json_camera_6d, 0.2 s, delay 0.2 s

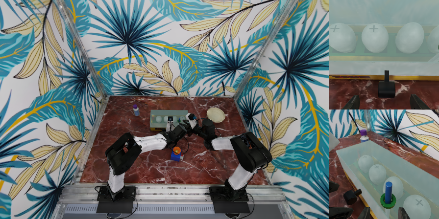R 119 88 905, -73 -35 58, 66 -57 49, 33. L 32 137 916, -3 -21 98, 100 0 3, 59. Camera 889, 1 -62 -78
{"right": {"position": [0.119, 0.088, 0.905], "rotation": [-0.161, -0.738, -0.655, 0.659, -0.574, 0.485], "gripper": 0.033}, "left": {"position": [0.032, 0.137, 0.916], "rotation": [0.003, -0.978, -0.209, 1.000, -0.004, 0.030], "gripper": 0.059}}

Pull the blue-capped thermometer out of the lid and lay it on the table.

{"right": {"position": [0.109, 0.072, 0.908], "rotation": [-0.142, -0.725, -0.674, 0.667, -0.574, 0.476], "gripper": 0.034}, "left": {"position": [0.033, 0.133, 0.932], "rotation": [0.010, -0.979, -0.204, 1.000, 0.010, 0.001], "gripper": 0.044}}
